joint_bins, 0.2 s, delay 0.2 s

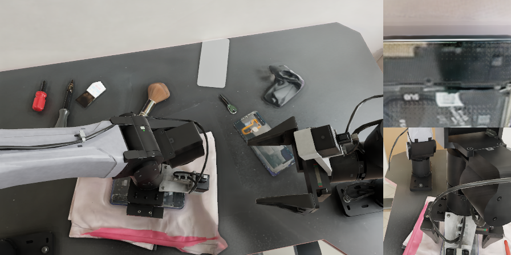R joints 79 40 17 16 -5 -1, 41 -95 208, 11 98 -15, 99 -11 -1, 91. L joints -75 107 69 -53 1 28, 87 88 24, -1 1 -100, -97 23 1, 91. Camera -80 32 667, 42 -7 -91, -16 -99 0

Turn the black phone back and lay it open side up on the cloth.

128 128 128 128 128 128 255 149 94 112 124 143 146 255
